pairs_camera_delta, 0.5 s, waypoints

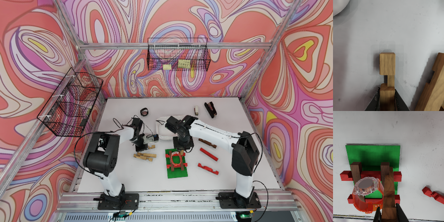R 89 213 819, 0 63 77, 100 -7 5, 16. L -128 234 935, 33 55 77, 20 75 -63, 15. Camera 885, 0 -64 -77

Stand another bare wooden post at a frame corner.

R: position x=-1 y=+1 z=-1 rotation rx=-0.8 ry=-0.3 rz=+0.1 grip=+19 | L: position x=+0 y=+0 z=+0 grip=-15
